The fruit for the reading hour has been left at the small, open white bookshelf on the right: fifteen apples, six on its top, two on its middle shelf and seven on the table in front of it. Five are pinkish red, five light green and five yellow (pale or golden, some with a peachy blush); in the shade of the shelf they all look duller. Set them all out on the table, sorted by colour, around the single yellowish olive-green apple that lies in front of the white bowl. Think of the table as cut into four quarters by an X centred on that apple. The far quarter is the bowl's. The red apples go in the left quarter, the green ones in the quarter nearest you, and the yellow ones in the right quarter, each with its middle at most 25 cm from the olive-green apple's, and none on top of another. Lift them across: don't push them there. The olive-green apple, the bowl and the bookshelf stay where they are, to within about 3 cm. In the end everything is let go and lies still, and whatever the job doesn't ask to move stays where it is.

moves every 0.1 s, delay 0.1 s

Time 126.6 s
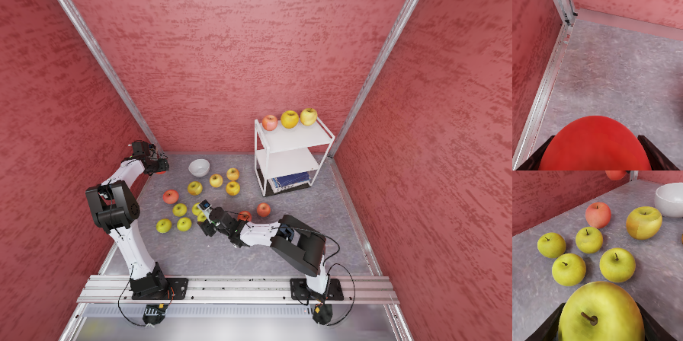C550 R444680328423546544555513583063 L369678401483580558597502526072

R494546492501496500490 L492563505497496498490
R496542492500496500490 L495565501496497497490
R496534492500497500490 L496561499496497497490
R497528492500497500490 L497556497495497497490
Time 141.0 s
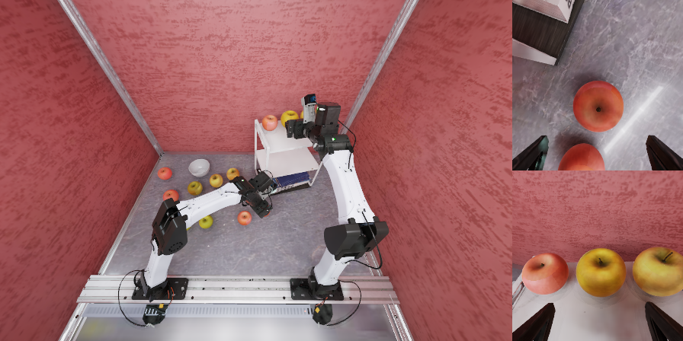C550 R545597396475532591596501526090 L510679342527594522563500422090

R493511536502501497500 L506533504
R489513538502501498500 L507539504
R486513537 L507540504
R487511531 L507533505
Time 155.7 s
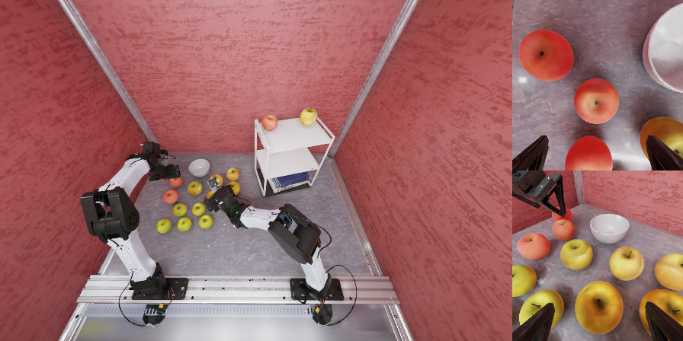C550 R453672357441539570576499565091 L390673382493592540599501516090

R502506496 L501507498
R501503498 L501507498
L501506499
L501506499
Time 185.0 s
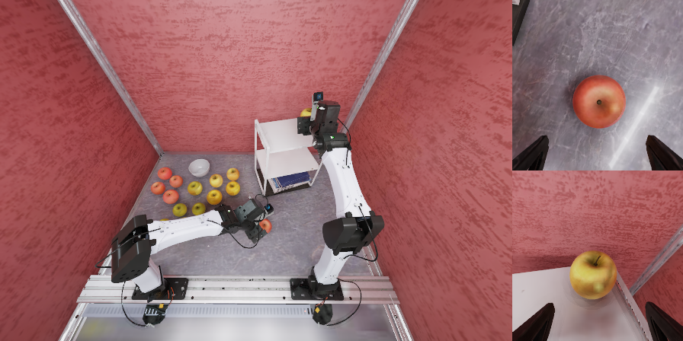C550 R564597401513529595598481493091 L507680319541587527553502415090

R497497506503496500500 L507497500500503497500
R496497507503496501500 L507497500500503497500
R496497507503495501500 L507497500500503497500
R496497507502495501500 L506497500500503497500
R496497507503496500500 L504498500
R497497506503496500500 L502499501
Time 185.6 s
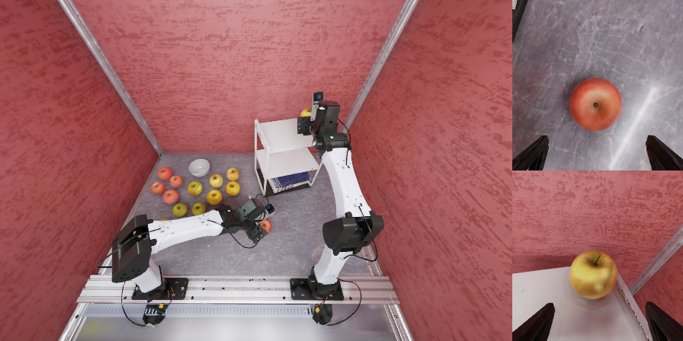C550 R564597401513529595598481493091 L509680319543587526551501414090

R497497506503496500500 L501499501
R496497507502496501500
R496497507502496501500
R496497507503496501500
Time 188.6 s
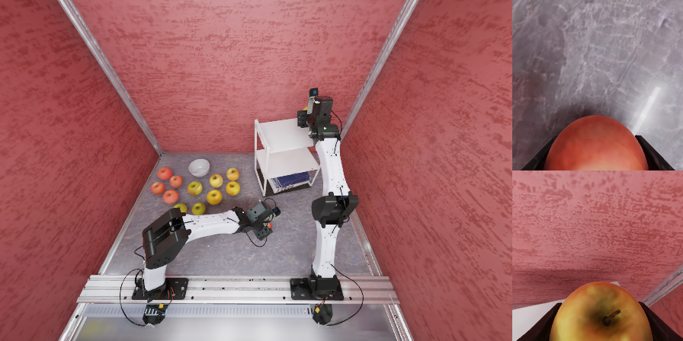C550 R565599421509525596598482496073 L516695324541588524549501413067

R492479466499496500490 L493436500502499498490
R492481470500496500490 L493443499
R491467475507496500490 L491457498
R491462480510496501490 L489469497
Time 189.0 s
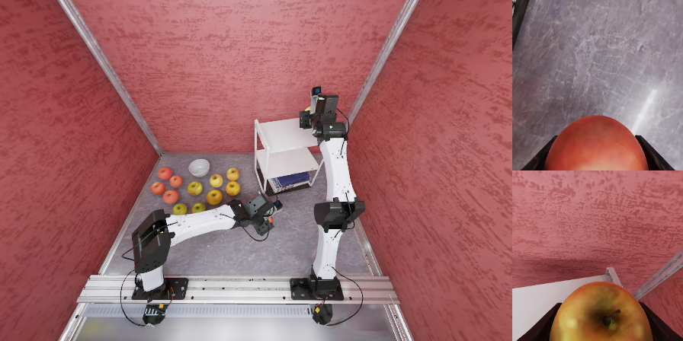C550 R564598412509533594598481498073 L517680324543587525549501413067

R492467484509496501490 L490475498
R493467487510497501490 L492474499
R493469489510497500490 L495472500502499498490
R493470489509497500490 L496471501502499497490
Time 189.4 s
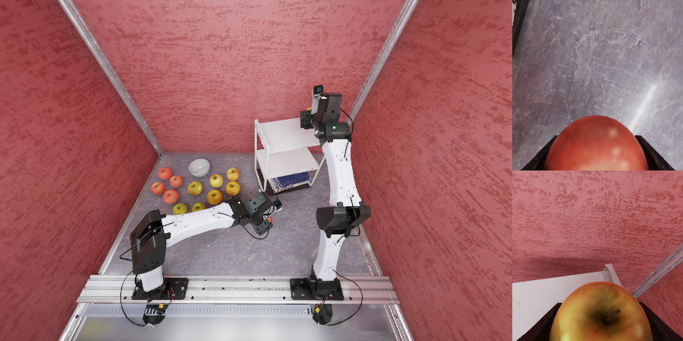C550 R564595407508533594598481498073 L515678323540589523549501413067

R493467489510496501490 L496471501503499497490
R494466488511496501490 L497471501503499496490
R494466487510497501490 L496471501503499497490
R494467489510496501490 L497473502503499497490
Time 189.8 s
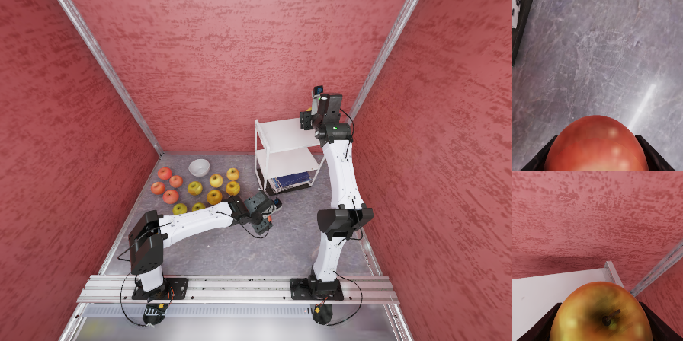C550 R564595405508534594598481498073 L514676323540589523549501413067

R494468493510496501490 L498475502503499497490
R494471495510496501490 L498478502502499497490
R494471495510496501490 L497479501502499497490
R494471495510496501490 L498479501503499496490
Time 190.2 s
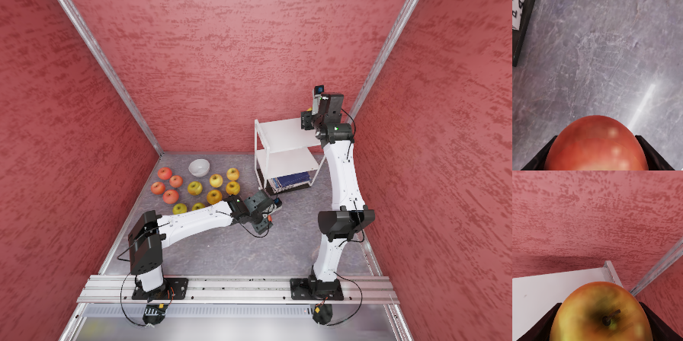C550 R564594404509533594598481498073 L514674323540589523549501413067

R494471495510496501490 L498480502503499496490
R494471495510496501490 L498480502503499496490
R494473496509497501490 L498480502503499496490
R495479498508497501490 L498480502503499496490
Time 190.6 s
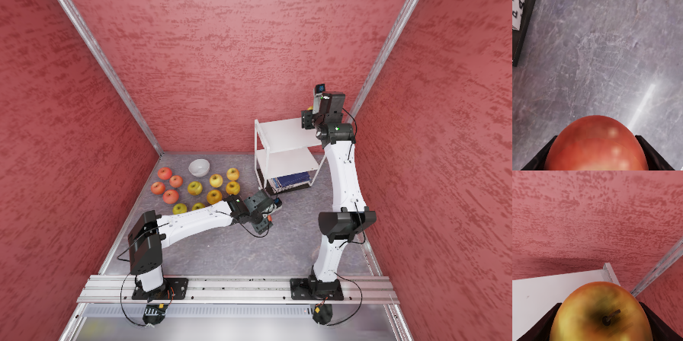C550 R563591403508530595598481498073 L514674323540589523549501413067

R496489501505498500490 L498480502503499496490
R496495503503498500490 L498483502502499497490
R497499504 L498490501
R497500503
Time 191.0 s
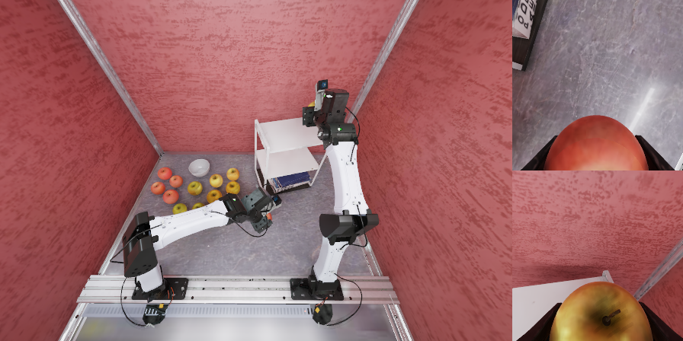C550 R563586402507525596598482498073 L514669323543587525549501413067

R497500503 L499502500
R497500503 L499503500
R497498503 L500502500
R497498502 L500502500
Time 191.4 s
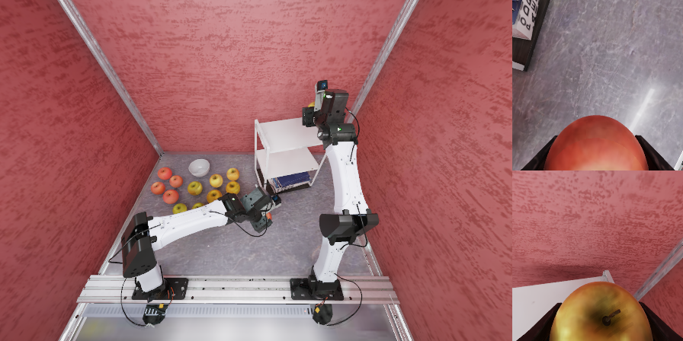C550 R563587402507526596598482498073 L514669323543587525550501413067

R497498502 L500502500
R497498502 L500502500
R497498502
R497498502
R497499502
R498500502
R499500502 L500502500
R499500501
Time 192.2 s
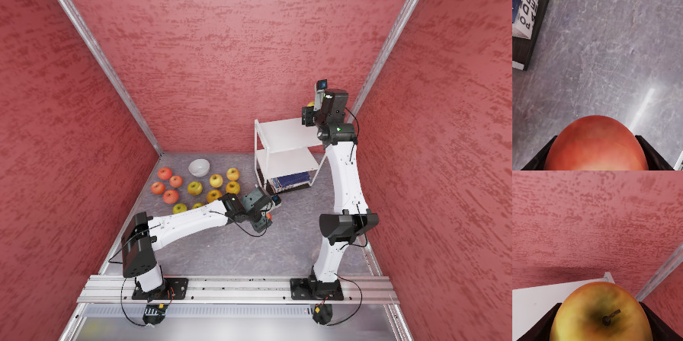C550 R562586403506525597598482499073 L514669323543587525550501413067

hold
R498501492 L493501502500498500490
R498501484 L485500503500496500490
R495501471500499500490 L473499505500492500490
R494495463502498500490 L463497505501490499490
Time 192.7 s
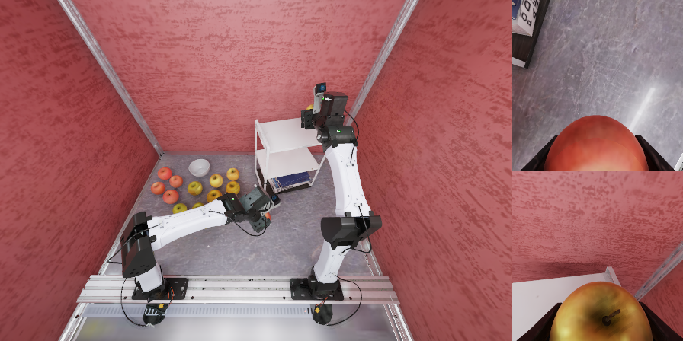C550 R562589400505527596598482500073 L512669323542587525551500414067

R491495460503497500490 L459494507501488498490
R489496461503497501490 L459494508502487498490
R486502465503496501490 L460495509502487498490
R484509469501496501490 L460498509502487498490
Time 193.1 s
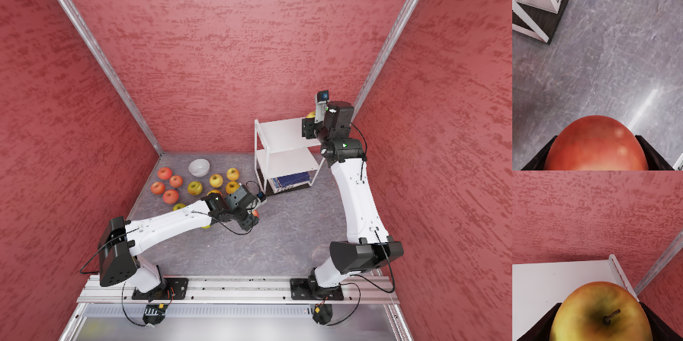C550 R559588385502526597598482502073 L498667325539587529560500420067

R483516471500495501490 L460501508502487498490
R482518472500495501490 L460501509502487499490
R480519473500494501490 L460502508502487499490
R479519475501494502490 L460502509502487499490
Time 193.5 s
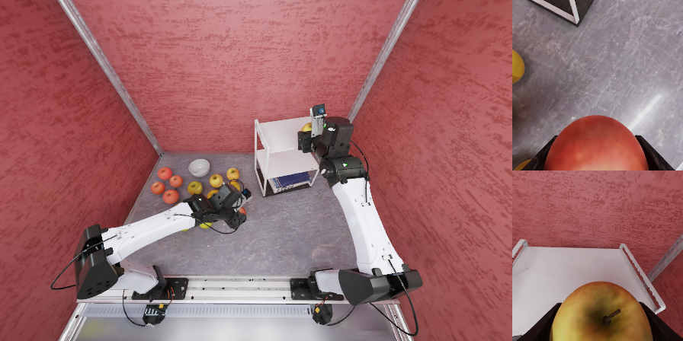C550 R553593373496526596598482509073 L485667327536587535570500428067

R477519477501494502490 L459504508502487499490
R476521479501494502490 L459504508502488499490
R475522481500494503490 L459504508502488499490
R475523483500494503490 L460504508502488499490
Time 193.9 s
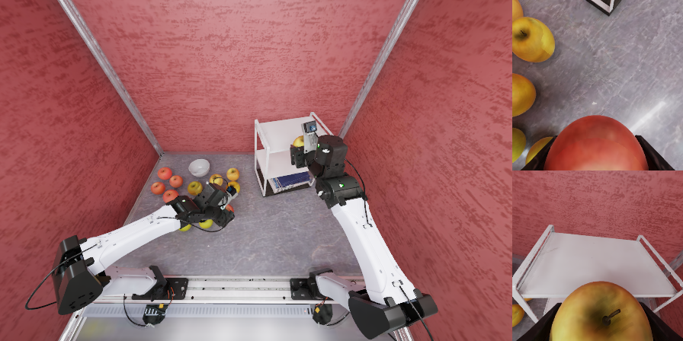C550 R544600363487526596597482518073 L471667329532586540578500438067

R475524485500495503490 L460504507502488500490
R474525486500495503490 L460505507502488500490
R474525487500495503490 L460505506501489500490
R475524489500496503490 L459506506501489500490
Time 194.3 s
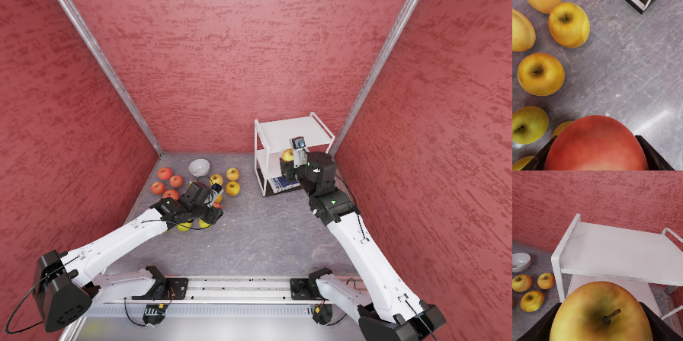C550 R534608356477526594594483528073 L458666331527585545586500449067

R475524490500496503490 L460507505501490501490
R474524491500496503490 L461508503500491501490
R474525492500497503490 L462508502500492501490
R473525493500497503490 L461508502499492501490
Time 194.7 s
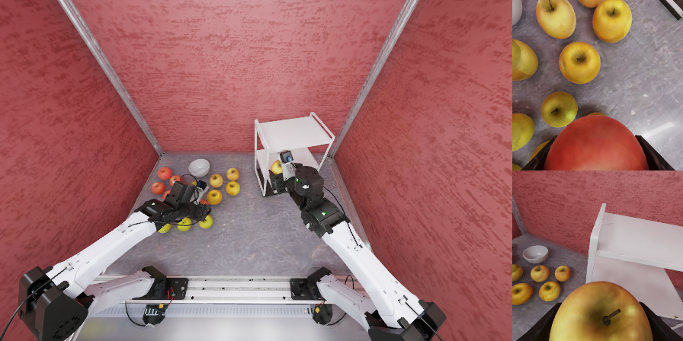C550 R524617350467526591591485537073 L444666334520584551593501463067

R473525495500497503490 L462509501499492501490
R473524496500497503490 L462509501499492501490
R472524498500498503490 L463510500499493500490
R470526500500498503490 L463509500499493500490
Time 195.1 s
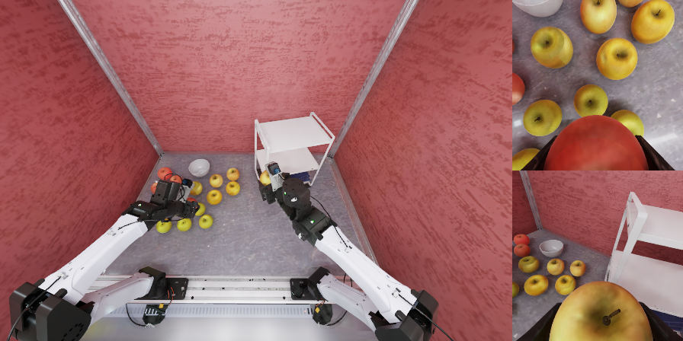C550 R514626345459526587588486545073 L430666336513583554597501476067

R469529502499498503490 L464509500499493500490
R470531504498498502490 L466508501499494500490
R469530505499498502490 L466509502499494500490
R468528507499499502490 L466509502499494500490
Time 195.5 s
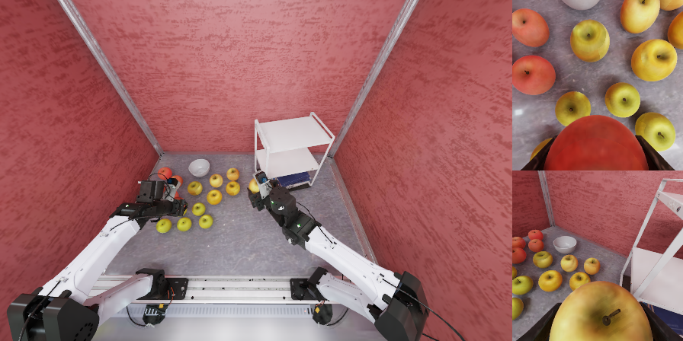C550 R503635343453527584584487552073 L416666337505583555599501489067

R468528508500499503490 L466509503500494500490
R468528509500499503490 L466509505500494500490
R469529511500499503490 L466511507500494499490
R469529511499499503490 L466512508500494499490
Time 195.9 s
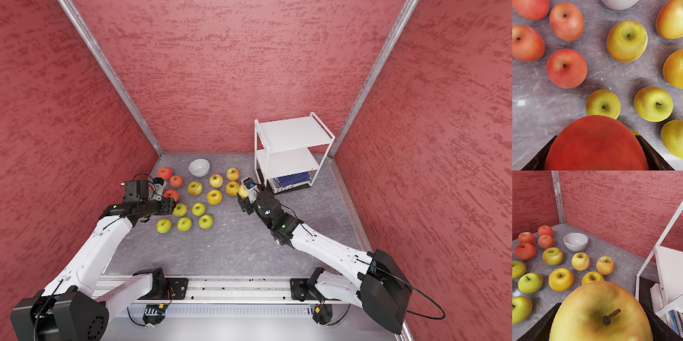C550 R492644344448527581581487557073 L403667337498583556600501501067

R469529512499499503490 L466511510501494499490
R470530511500499502490 L466509511502494500490
R470530511500499503490 L466510513502494500490
R471529512500499503490 L465510514503494500490
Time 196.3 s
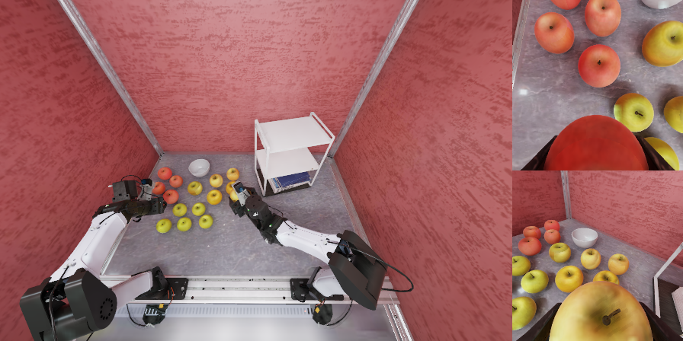C550 R482654345444528578579488560073 L390670338493584554599501513067

R472529512501499503490 L466512516504494500490
R473528513501499504490 L466514517504494501490
R474528513501499504490 L471519518504496501490
R476529512501499505490 L474525518504496501490
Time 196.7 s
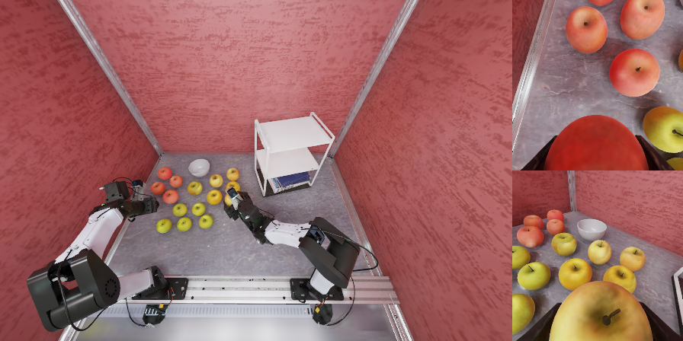C550 R475667347443530576577488563073 L378675340487584552597501523067

R479532511501500505490 L481531516504498501490
R482536510501500504490 L486537513504499501490
R486538509501500504490 L493540510
R489538509501501504490 L496540510503501500490
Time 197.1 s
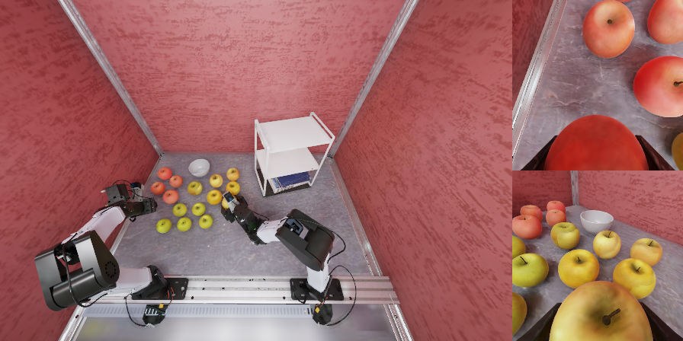C550 R470679349441530575576488564073 L372685343484584552596501527067

R491535508501501504490 L498535511503501500490
R492533508501501504490 L498532510504501501490
R493526507501501504490 L499526509504501501490
R494522507501501504490 L500522507503502501490
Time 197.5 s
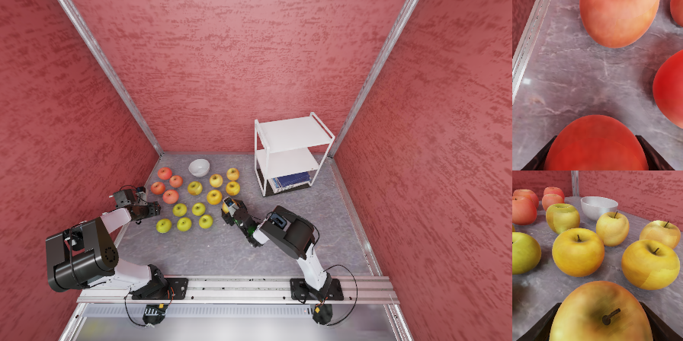C550 R468691350441529576576488564073 L371695344484584552596501528067

R496518505500501502520 L501517505502501500525
R499519503498501500520 L504518499500501498525
R501519501497501498518 L507518495498501498522
R501520501496501498500 L507516493497501497500
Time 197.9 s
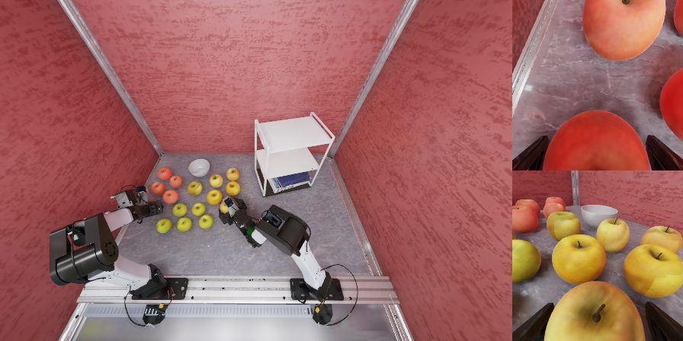C550 R467690351440522577577490563091 L369696347482581556596502528090

R501523501495501497500 L507515494497501497500
R502524501495501496500 L507515493497501497500
R504519498495501496500 L508509490497501497500
R507513494495501496500 L509504487497501497500
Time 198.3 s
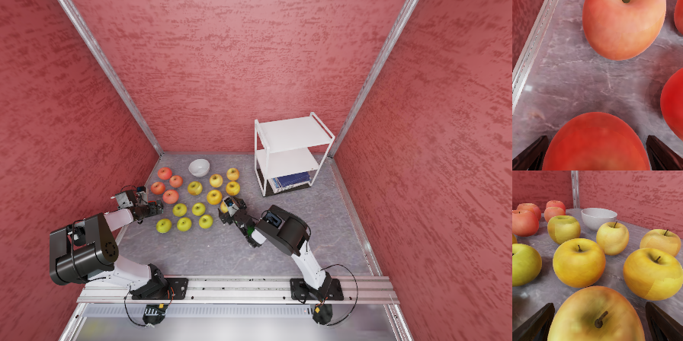C550 R466689352439521577577490563091 L369696347482580557596502528090

R512500488495501496500 L511491479497502497500
R517487482495501496500 L513479473497501497500
R521472477495501496500 L515468465497502497500
R523467476495501496500 L518465460495502497500
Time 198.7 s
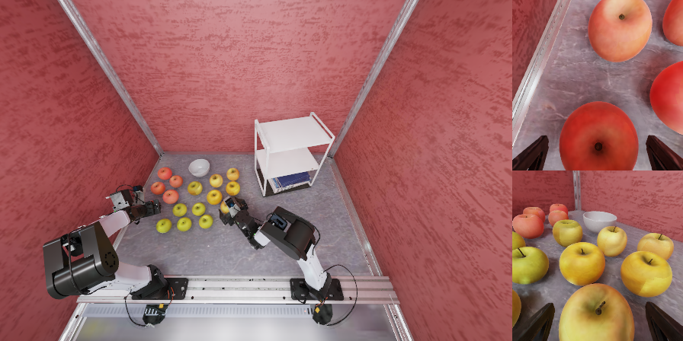C550 R469683348438520576576490564091 L370688344481579558596503528090

R526471474494502494500 L519466457493502496500
R527478475492503492500 L520465458492503495500
R526488477491503491500 L519469462492503494500
R525495479490504489500 L519475463492503494500
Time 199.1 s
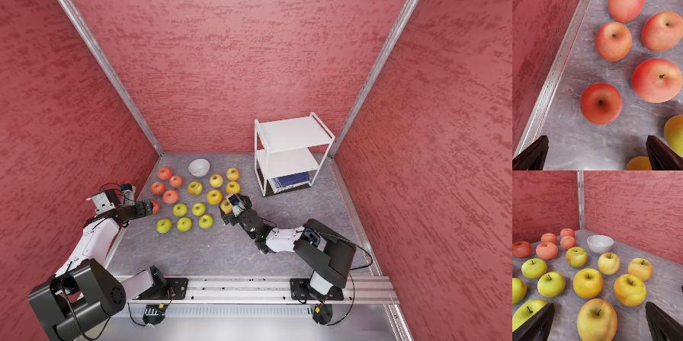C550 R474660339436514576576492565091 L372670335479577560596504529090

R522508484490504488500 L518487469492503494500
R518517488490504488500 L516495474492503494500
R513529495490503488500 L513504483493503494500
R510534499491503489500 L510508490494503495500
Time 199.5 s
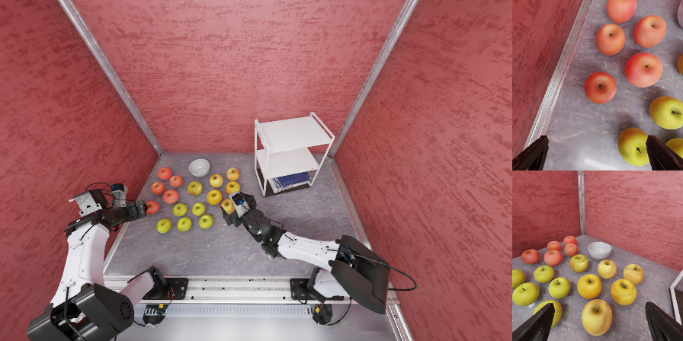C550 R479650334436515576576493565091 L374661327480579558596503529090

R508534501492503490500 L509509494495503496500
R507530501493503491500 L507507497497503497500
R506527501493503492500 L505506498498502497500
R506525502494503493500 L505506499498502497500
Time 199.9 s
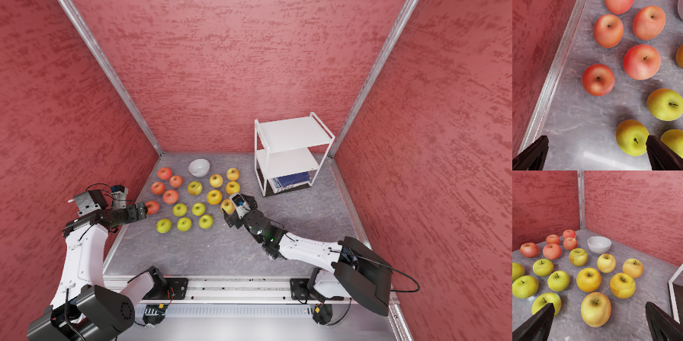C550 R480652333437519575575491565091 L376662326482581556596502528090

R506524502494503493500 L505506499498502498500
R505522502494503494500 L504505499498502498500
R505522502494503494500 L504506499498502498500
R505522502495503494500 L504505499498502498500
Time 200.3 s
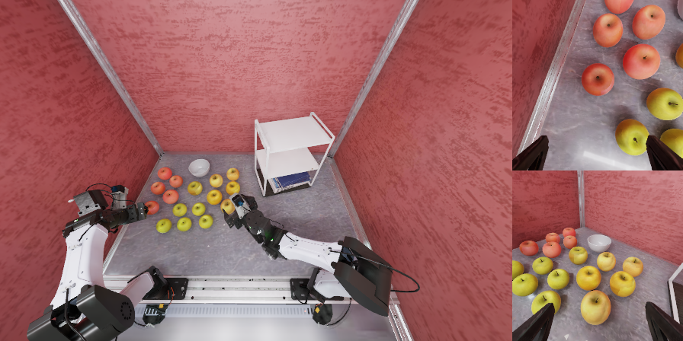C550 R480653333437520575575491565091 L376662325482581556596502528090

R505521502495503494500 L504506499498502498500
R505521502495503494500 L504506500498502498500
R505521502495503494500 L504506500498502498500
R505521502495503494500 L504505500498502498500
R505521502495503494500 L504506499498502498500
R504519502495503495500 L504506499498502498500
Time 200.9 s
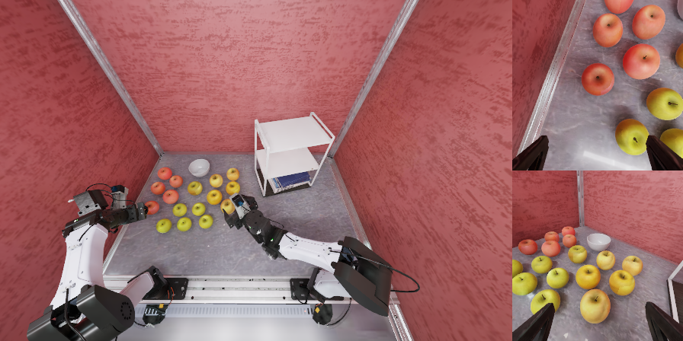C550 R480654333438521576576491565091 L376662325482581556596502528090

R503516501496502496500 L504506499498502498500
R502513501497501497500 L504506499498502498500
R501509501 L504506499498502498500
R500508501 L504506499498502498500
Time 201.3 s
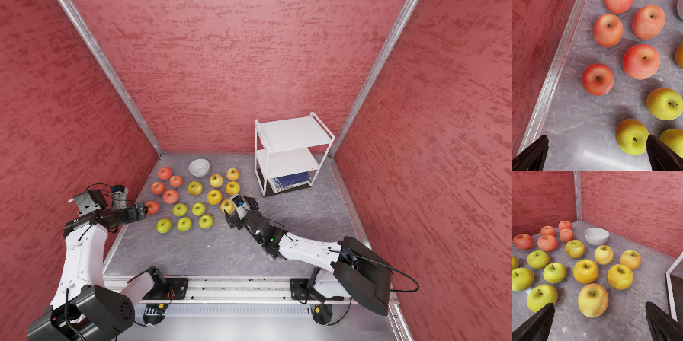C550 R481656334440524576577490563091 L376662325482581556596502528090

R500508501 L504506499498502498500
R500507501 L504506500499502498500
R500507501 L503505500
R500507501 L503505500
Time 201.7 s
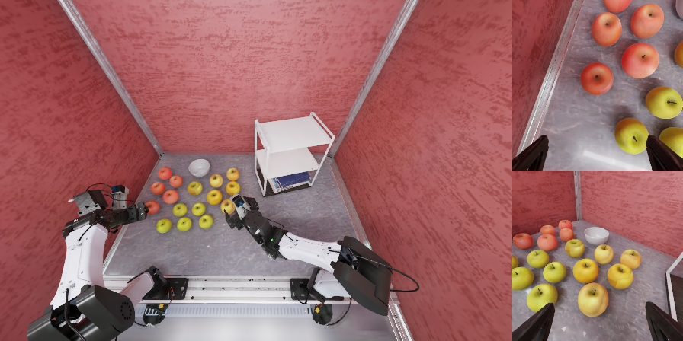C550 R481656333440525576577490563091 L376662325483581556596502527090

R500507501 L502505500
R500507501 L502505500
R500506501 L502505499
R500504501 L501505499
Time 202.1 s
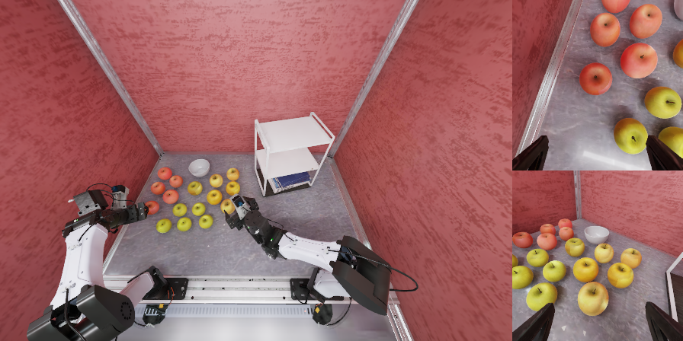C550 R481657334440526576577490563091 L376662325483581556596501527090

R500502500 L501505499
L501505499
L501505499
L501505499
L501505499
L501505499
L501505499
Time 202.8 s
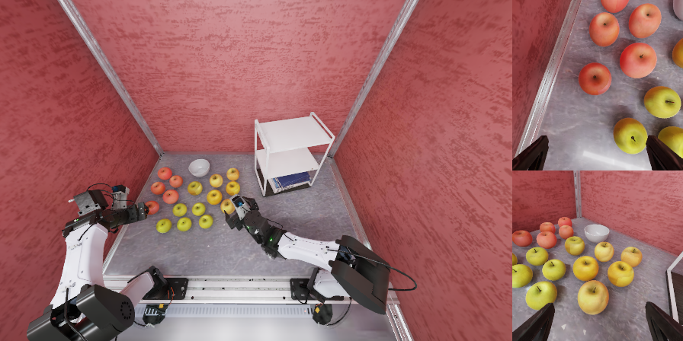C550 R481658334441527576577490563091 L377662326484581556596501526090

L501504499
L501503499
L501503499
L500503499
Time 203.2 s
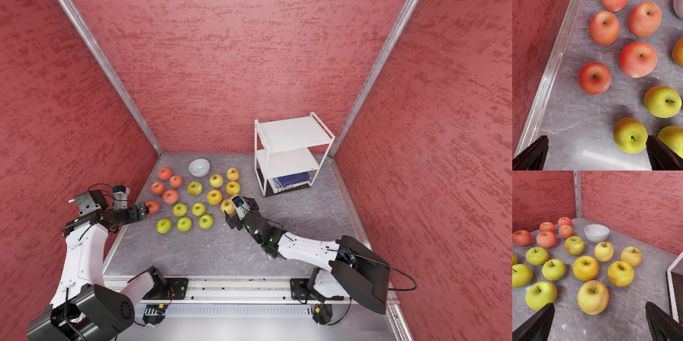C550 R481658334441527576577490563091 L377662325484582556596501526090

L500503499
L501503500
L501503500
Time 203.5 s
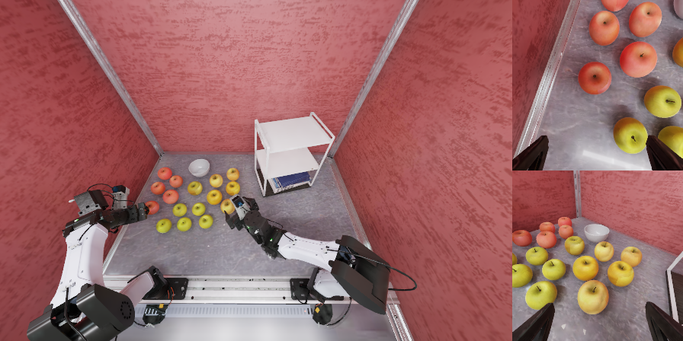C550 R481658334441527576577490563091 L377662325484582556596501526090

done
